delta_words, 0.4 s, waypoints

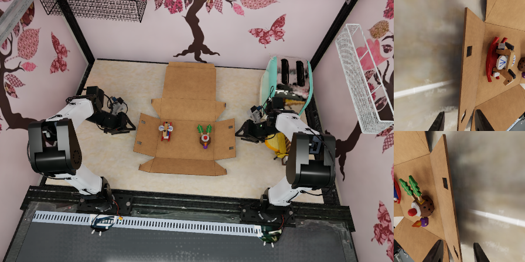R 196 845 465, -60 78 18, 78 62 -4, 32. L -261 836 485, 57 81 12, 82 -57 -3, 31. Camera 915, 2 87 50, 100 -2 0

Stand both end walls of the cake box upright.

R left 12 down 13 away 3 tipaway 0 open 1 L right 17 down 18 away 4 tipright 2 open 1
